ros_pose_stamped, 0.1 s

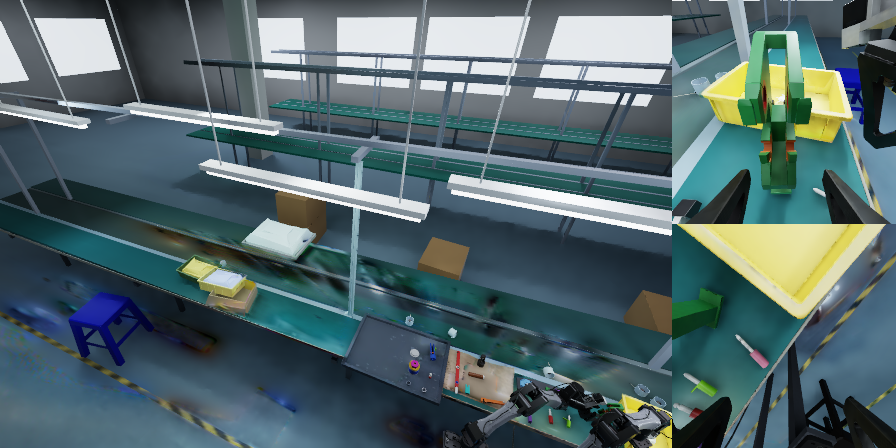R 177 -474 136, 3 -4 -100, -89 -45 -1, 91. L 300 -408 127, 2 -96 -27, -100 -2 0, 59. Camera -861 589 1754, 80 25 -54, 30 -95 0
right_pose: {position: {x: 0.1770, y: -0.4742, z: 0.1357}, orientation: {x: 0.852, y: -0.523, z: 0.024, w: 0.010}}
right_gripper: {position: 0.0908}
left_pose: {position: {x: 0.2999, y: -0.4085, z: 0.1270}, orientation: {x: 0.570, y: -0.557, z: 0.431, w: 0.423}}
left_gripper: {position: 0.0587}

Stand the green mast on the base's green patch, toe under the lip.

right_pose: {position: {x: 0.1770, y: -0.4743, z: 0.1358}, orientation: {x: 0.852, y: -0.523, z: 0.024, w: 0.010}}
right_gripper: {position: 0.0920}
left_pose: {position: {x: 0.3035, y: -0.4137, z: 0.1273}, orientation: {x: 0.569, y: -0.550, z: 0.442, w: 0.422}}
left_gripper: {position: 0.0580}
